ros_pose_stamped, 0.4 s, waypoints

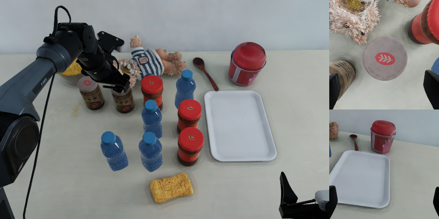R 171 -284 196, 97 -1 -26, 3 -99 15, 100. L 470 173 154, 29 -18 -94, -53 -85 -1, 91. Camera 12 24 702, 55 0 -84, -1 -100 0
right_pose: {position: {x: 0.1706, y: -0.2839, z: 0.1955}, orientation: {x: 0.792, y: 0.058, z: 0.606, w: 0.049}}
right_gripper: {position: 0.0998}
left_pose: {position: {x: 0.4695, y: 0.1732, z: 0.1543}, orientation: {x: 0.947, y: -0.272, z: 0.168, w: 0.045}}
left_gripper: {position: 0.0914}

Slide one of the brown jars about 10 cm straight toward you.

left_pose: {position: {x: 0.4846, y: 0.1610, z: 0.1039}, orientation: {x: 0.946, y: -0.271, z: 0.170, w: 0.045}}
left_gripper: {position: 0.0903}
